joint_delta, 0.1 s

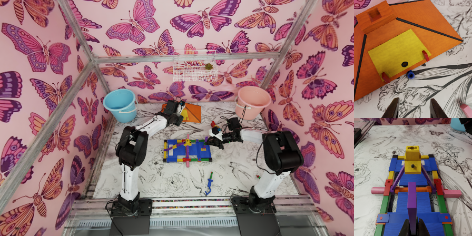R joints 9 104 54 -21 -65 -68, 311 -102 108, 1 92 -39, 100 -1 0, 8. L joints -27 117 88 -18 1 11, 492 59 121, 61 -31 -73, -56 -82 -11, 33. Camera -118 65 872, 63 0 -78, -2 -100 -2

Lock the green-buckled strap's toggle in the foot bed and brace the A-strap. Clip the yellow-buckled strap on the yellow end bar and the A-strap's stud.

R500500500500500499492 L490546553590413389501
